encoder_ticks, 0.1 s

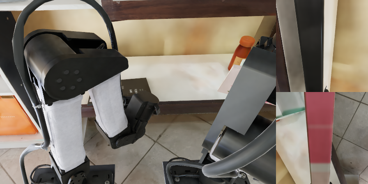R joints -40 62 67 -73 -7 74, 188 -310 216, 37 -14 -92, -84 36 -40, 11. L joints -54 102 13 56 -51 -116, 280 19 48, 94 3 -33, 33 2 95, 7. Camera -176 14 550, 69 -3 -72, -5 -100 -1
1592,2754,2805,1222,1969,2895,11,1436,3209,2202,2686,1465,725,7

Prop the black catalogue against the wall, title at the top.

1592,2754,2805,1222,1969,2895,0,1437,3067,2214,2557,1466,747,0
